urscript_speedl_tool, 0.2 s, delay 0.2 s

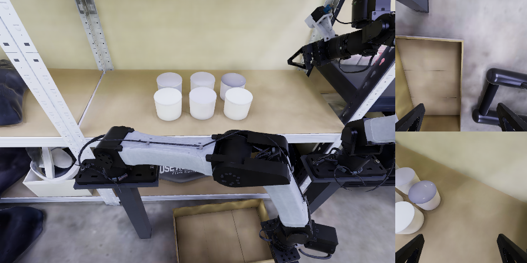R 335 300 621, -46 59 66, 82 0 57, 93. L 271 734 188, 8 100 1, 16 0 -99, 94. Camera 970, 2 72 69, 100 -3 0

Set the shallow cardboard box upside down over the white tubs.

speedl(in_tool([0.001, 0.005, -0.002, 0.00, 0.00, 0.00]), a=5) # right
rq_move(0) # right
speedl(in_tool([-0.005, 0.005, 0.009, -0.01, 0.00, 0.03]), a=5) # left
rq_move(0) # left
